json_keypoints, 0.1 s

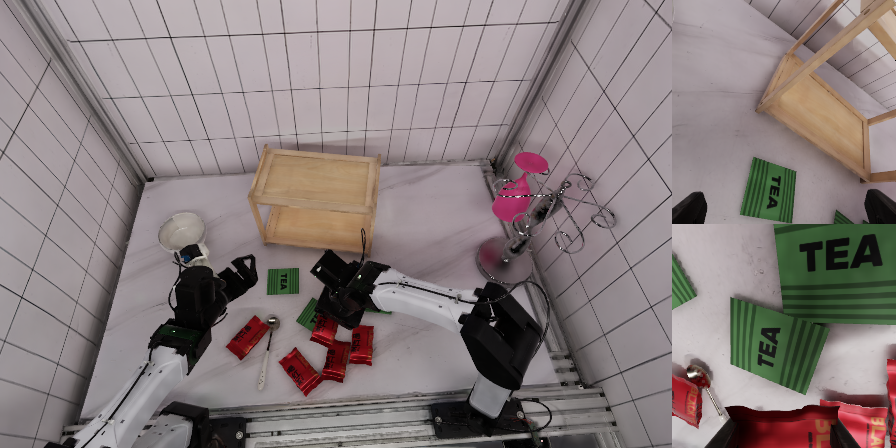R 234 6 76, 11 31 -94, -42 -85 -33, 47. L 325 215 161, 84 -23 -48, 12 -79 60, 92. Camera -99 10 948, 56 -3 -83, -7 -100 -1
{"right": {"points": [220.6, -31.5, 188.8, 247.7, 34.5, 86.7, 219.6, -22.2, 64.6]}, "left": {"points": [223.8, 242.9, 219.3, 331.9, 170.6, 194.7, 318.3, 259.4, 128.1]}}

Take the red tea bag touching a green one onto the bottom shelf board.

{"right": {"points": [227.6, -60.4, 212.2, 267.0, 29.0, 137.0, 243.4, -7.9, 101.8]}, "left": {"points": [190.4, 210.4, 236.2, 288.0, 121.8, 224.7, 266.0, 180.1, 131.9]}}
